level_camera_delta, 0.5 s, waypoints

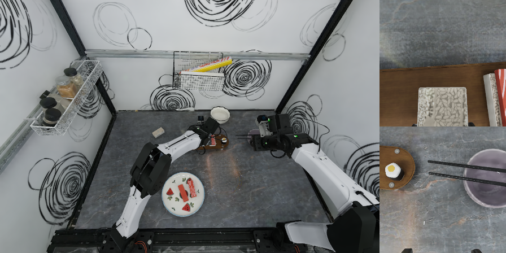R 318 612 421, -8 82 57, 99 0 14, 49. L 66 714 512, 0 80 61, 100 -1 2, 36. Camera 800, 1 77 64, 100 -1 0

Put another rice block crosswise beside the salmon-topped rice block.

R500501500501501499501 L511493484504494502489
